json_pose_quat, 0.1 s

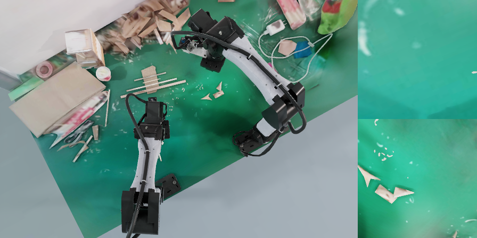R 294 -164 191, -1 0 -100, 66 -75 0, 40. L 205 107 28, 13 -6 -99, -40 -92 0, 19. Camera 87 71 1225, 9 -5 -99, -48 -88 0
{"right": {"position": [0.294, -0.164, 0.191], "rotation": [0.001, -0.937, -0.350, 0.003], "gripper": 0.040}, "left": {"position": [0.205, 0.107, 0.028], "rotation": [0.015, 0.977, -0.204, 0.068], "gripper": 0.019}}

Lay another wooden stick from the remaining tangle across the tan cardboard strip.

{"right": {"rotation": [0.000, -0.936, -0.351, 0.004]}, "left": {"position": [0.204, 0.110, 0.021], "rotation": [0.012, 0.977, -0.208, 0.054]}}
